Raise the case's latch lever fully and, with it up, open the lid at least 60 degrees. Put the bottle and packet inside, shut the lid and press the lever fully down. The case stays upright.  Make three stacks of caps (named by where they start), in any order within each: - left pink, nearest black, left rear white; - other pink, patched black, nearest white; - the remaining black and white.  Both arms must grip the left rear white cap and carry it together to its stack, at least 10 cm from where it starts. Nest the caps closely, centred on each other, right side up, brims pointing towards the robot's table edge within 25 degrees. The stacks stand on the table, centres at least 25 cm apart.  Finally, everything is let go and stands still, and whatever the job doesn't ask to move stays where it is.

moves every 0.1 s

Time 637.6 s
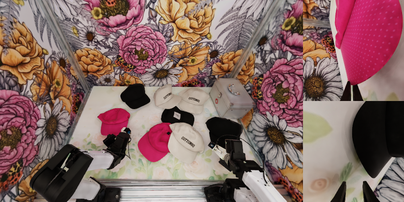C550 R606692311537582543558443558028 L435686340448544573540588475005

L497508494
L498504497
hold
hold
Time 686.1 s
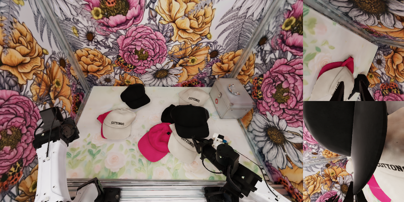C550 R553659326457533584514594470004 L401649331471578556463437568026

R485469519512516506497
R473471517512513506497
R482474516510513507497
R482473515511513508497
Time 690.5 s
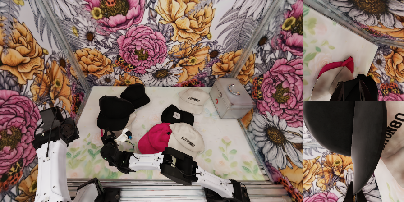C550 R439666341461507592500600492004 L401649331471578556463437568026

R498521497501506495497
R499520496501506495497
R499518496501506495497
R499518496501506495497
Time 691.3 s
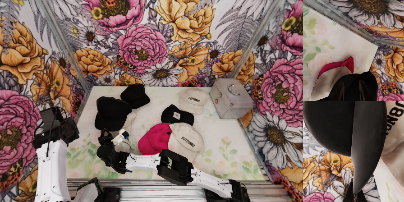C550 R434668341461507592501600493004 L401649331471578556463437568026

R507515496501506495497
R507515496501506496497
R506514497501505496497
R505509498501504498497
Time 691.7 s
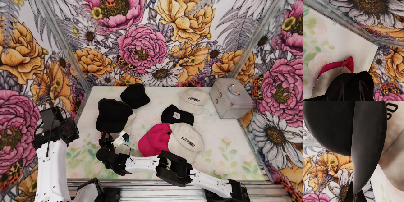C550 R435672340464508593505600493004 L401649331471578556463437568026

R504502501501503499497
R503497502
R501495502
R500496501
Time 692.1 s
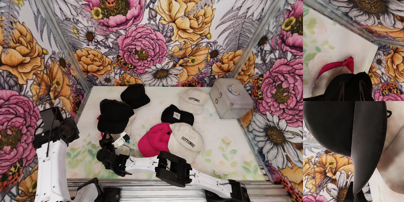C550 R436673340466508594506600494004 L401649331471578556463437568026

R499496501
R499497501
R500498501
hold
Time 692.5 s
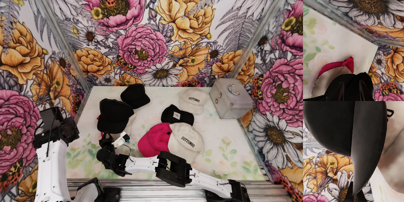C550 R436672340466507594505600494004 L401649331471578556463437568026

hold
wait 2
R499507500499501500497
R499513500499502499497
R499517500498503499497
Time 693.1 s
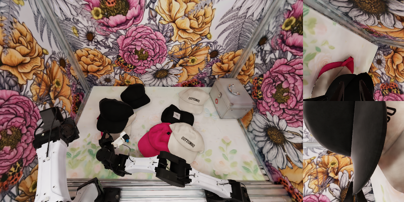C550 R435672340466506594503600494004 L401649331471578556463437568026

R501522500498503498497
R502524499498502497497
R502521499498502498497
R501519499
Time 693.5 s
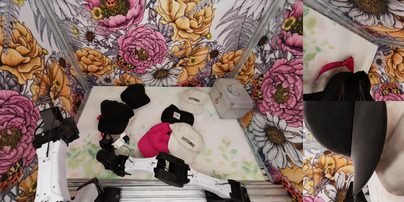C550 R435676341467508594505600494004 L401649331471578556463437568026

R501518499
R501518499
R501516499
R501512499
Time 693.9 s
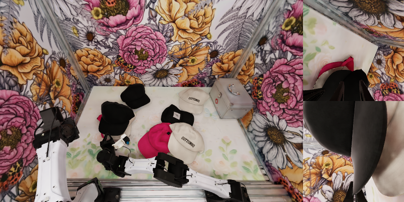C550 R435679341468509594506600493004 L401649331471578556463437568026

R501508499
R501505499
R501505498
R501505499
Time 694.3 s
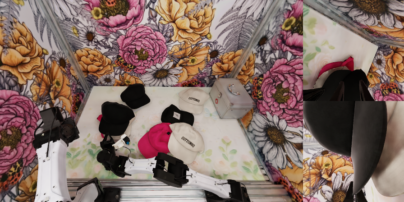C550 R436680341468509594506600493004 L401649331471578556463437568026

R501505499
R500505498
R500504498
R500503498
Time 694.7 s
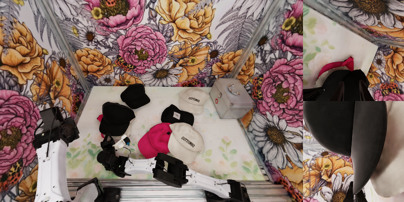C550 R436681341469509595505600492004 L401649331471578556463437568026

R499501498
hold
hold
hold
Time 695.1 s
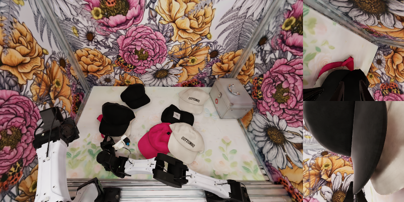C550 R436681340469509595505600492004 L401649331471578556463437568026

hold
R501505500500499499521
R503509500500499499521
R507509492498492498515
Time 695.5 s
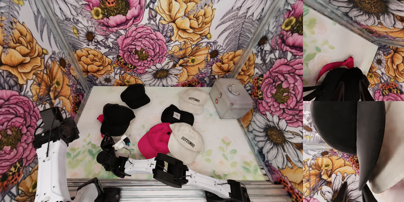C550 R436681340469509595505600492023 L401649331471578556463437568026

R511509485496486497500
R513500477495479497500
R508478473494475501500
R513464486495476496500
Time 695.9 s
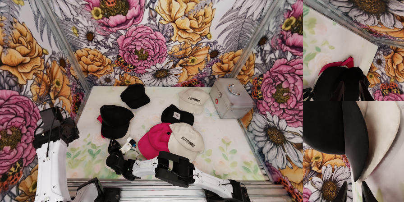C550 R443689334455519587517598487024 L401649331471578556463437568026

R516447500497477493500
R520441514500480491500
R526446526502483488500
R527465526503485486500
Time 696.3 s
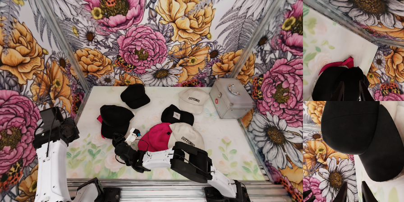C550 R450673338443524579526596489024 L401649331471578556463437568026

R530487522502485483500
R532497519502485482500
R535498520502485482500
R525492514502488488500
